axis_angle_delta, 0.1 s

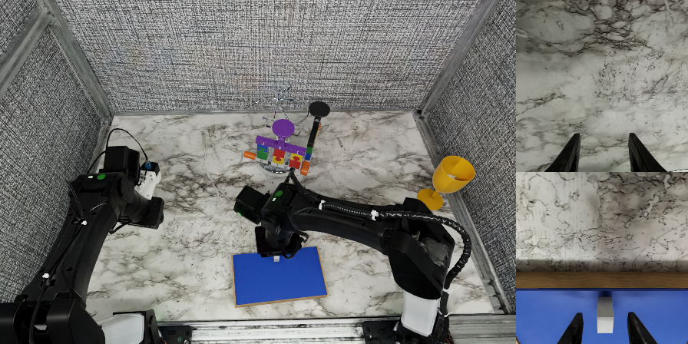R 196 -3 66, -1 0 -100, 8 -100 0, 39. L 260 304 142, 25 -5 -97, -17 -98 0, 43. Camera -92 49 844, 57 -1 -82, -2 -100 0

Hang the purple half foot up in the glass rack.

right position: 0.8 -1.7 4.5; rotation: 0.85 -0.43 0.31 1.1; gripper: 4.0
left position: 0.0 0.0 0.0; rotation: -0.02 1.00 0.07 0.1; gripper: 4.3
